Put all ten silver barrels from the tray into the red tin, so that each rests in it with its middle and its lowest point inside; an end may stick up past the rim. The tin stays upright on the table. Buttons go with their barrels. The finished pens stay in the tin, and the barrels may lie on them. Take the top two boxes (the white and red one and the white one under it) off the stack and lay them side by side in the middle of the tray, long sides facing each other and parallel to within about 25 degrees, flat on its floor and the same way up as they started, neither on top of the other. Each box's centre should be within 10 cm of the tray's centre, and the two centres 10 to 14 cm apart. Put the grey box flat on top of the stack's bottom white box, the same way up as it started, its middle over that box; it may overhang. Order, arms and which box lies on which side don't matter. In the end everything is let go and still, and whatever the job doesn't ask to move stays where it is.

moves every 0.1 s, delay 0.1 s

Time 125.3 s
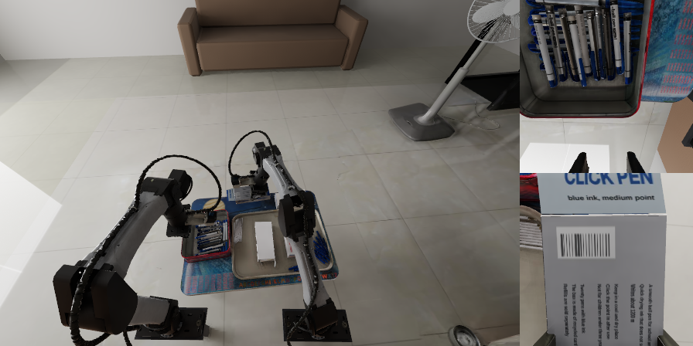C550 R492689380465594496483497598060 L439670327500600499516499401030

R499502500
R499502501
R499502501
R500502501
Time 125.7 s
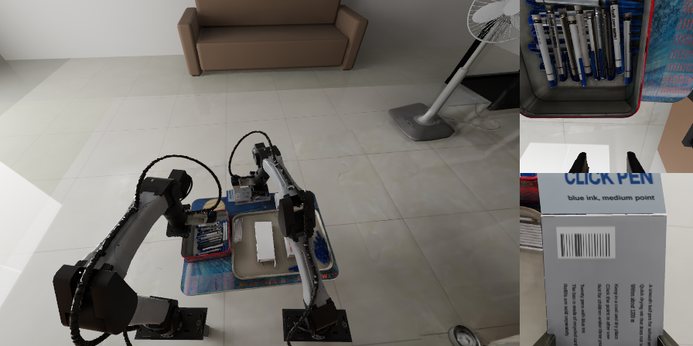C550 R492689380465593496483498598060 L439670327500600499516499401030

R500502501
R500502501
R500501501
R500501501
hold
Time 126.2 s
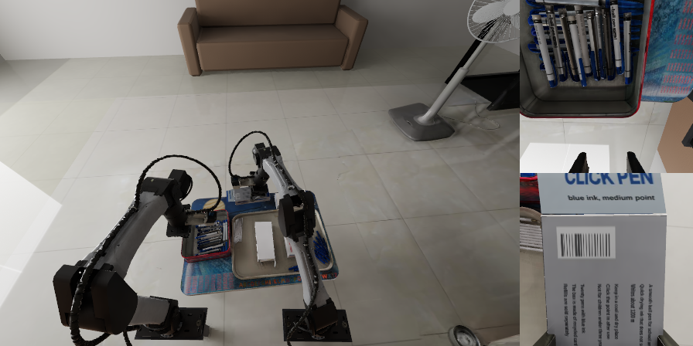C550 R492689380465593496483498598060 L439670327500600499516499401030

hold
hold
hold
R515498502500504499500
R530496503499507499500
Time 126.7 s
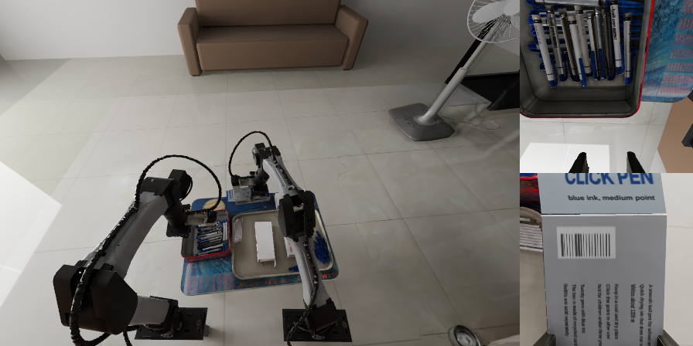C550 R492690380465593496483498598060 L439670327500600499516499401030

R541491505500511499500
R535485509502510500500
R535484510504510500500
R535487509503510500500
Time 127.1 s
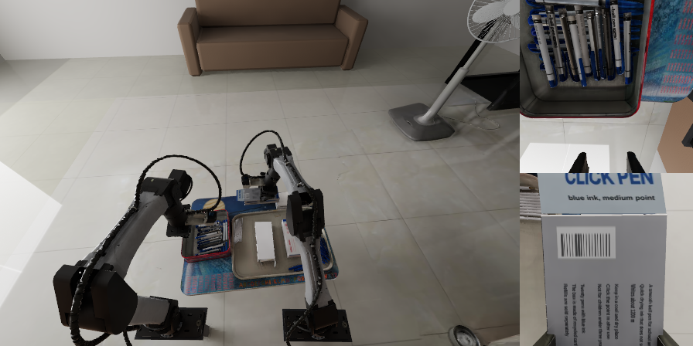C550 R505689381465594498493500600060 L439670327500600499516499401030

R539492505501511500500
R530493505501509500500
R534493507501510500500
R535492507501511499500
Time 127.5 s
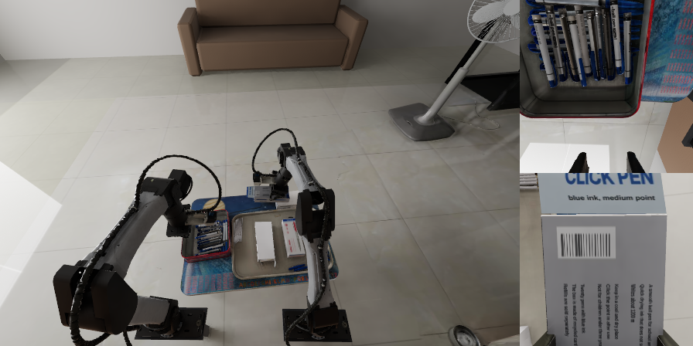C550 R516689381465594500503501600059 L439670327500600499516499401030

R540493505501512499500
R531493504501510499500
R534494505501511499500
R533495506501512499500
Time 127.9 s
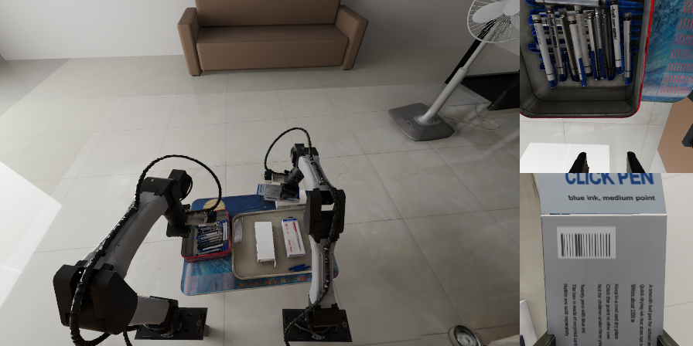C550 R528689382465594504514501599059 L439670327500600499516499401030

R533497504500512499500
R524496503501509499500
R517501503501506499500
R510505502501504499500
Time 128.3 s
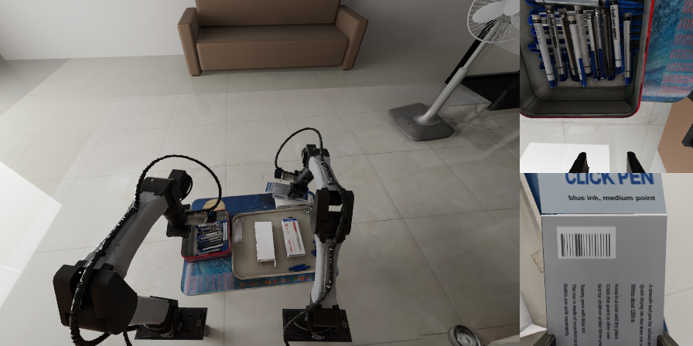C550 R536690383465594506523502597059 L439670327500600499516499401030

R507507502501503499500
R506507503501503499500
R506505504502503499500
R506505504502503499500
